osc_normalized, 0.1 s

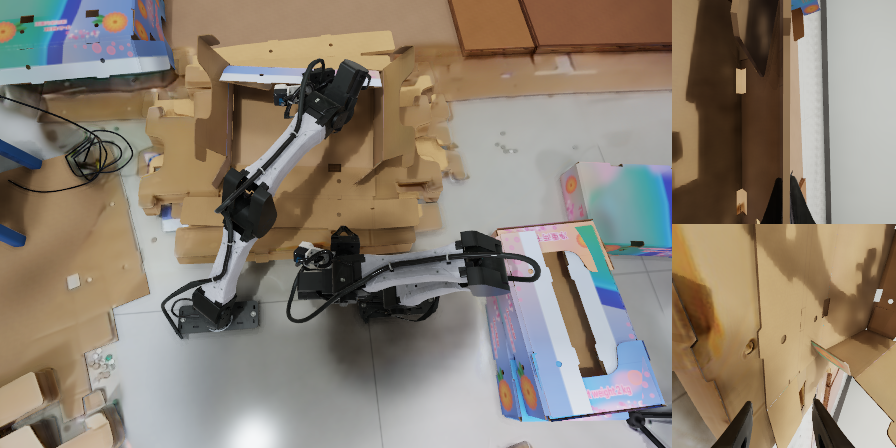R 148 -97 146, 82 -6 -56, 56 -5 83, 41. L 529 -36 272, 86 37 -35, 39 -5 92, 3. Camera -151 -29 1017, 36 -6 -93, -8 -100 3

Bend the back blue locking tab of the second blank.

[-0.001, 0.002, 0.003, 0.000, 0.000, 0.000, 0.10, 0.000, 0.000, 0.000, 0.000, 0.000, 0.000, 1.00]
